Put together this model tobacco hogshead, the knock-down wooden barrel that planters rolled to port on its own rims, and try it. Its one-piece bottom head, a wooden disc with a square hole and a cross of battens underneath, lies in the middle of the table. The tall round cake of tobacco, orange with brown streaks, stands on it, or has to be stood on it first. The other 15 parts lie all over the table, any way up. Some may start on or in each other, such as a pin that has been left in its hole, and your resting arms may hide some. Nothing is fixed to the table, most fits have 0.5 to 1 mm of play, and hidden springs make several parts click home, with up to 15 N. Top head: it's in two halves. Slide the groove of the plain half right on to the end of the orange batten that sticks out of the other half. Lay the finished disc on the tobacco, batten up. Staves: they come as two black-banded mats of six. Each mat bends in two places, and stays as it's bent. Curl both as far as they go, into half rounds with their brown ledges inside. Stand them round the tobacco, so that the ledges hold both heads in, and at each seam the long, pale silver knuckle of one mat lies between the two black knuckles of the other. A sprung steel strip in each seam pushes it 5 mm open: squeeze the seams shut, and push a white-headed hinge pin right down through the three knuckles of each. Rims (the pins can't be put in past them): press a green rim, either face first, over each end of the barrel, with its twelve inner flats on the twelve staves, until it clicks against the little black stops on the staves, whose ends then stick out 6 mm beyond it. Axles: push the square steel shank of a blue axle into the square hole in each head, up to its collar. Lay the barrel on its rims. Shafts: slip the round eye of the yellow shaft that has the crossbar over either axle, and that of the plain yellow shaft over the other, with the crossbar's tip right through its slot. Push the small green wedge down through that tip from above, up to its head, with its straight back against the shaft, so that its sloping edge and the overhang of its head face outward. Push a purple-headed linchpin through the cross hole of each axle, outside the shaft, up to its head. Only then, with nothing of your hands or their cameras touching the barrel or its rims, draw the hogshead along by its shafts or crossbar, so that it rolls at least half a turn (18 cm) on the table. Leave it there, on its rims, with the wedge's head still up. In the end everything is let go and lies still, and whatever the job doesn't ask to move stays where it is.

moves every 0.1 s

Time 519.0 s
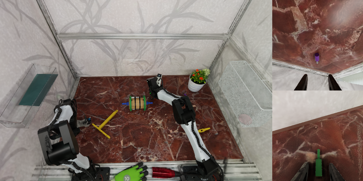C551 R548720441530552580593501464035 L404710331474594479559499419035

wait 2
R499501500500500500494
R499501499500500500494
R499501499500500500488
R500500499500500500488
R500500499500500500488
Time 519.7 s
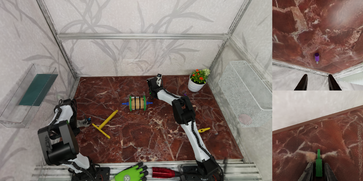C551 R548720441530552580593501464018 L404710331474594479559499419035

R500500499500500500489
R500500499500500500491
R500500499500500500494
R499501499500500500494
R500501499500500500495
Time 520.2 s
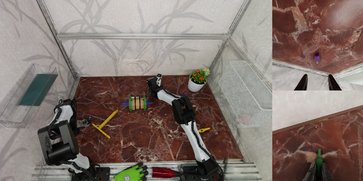C551 R548720441530552580593501464010 L404710331474594479559499419035

R500500499500500500495
R500501499499500500504
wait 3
L512494501
L523487503500501500500
L534481503
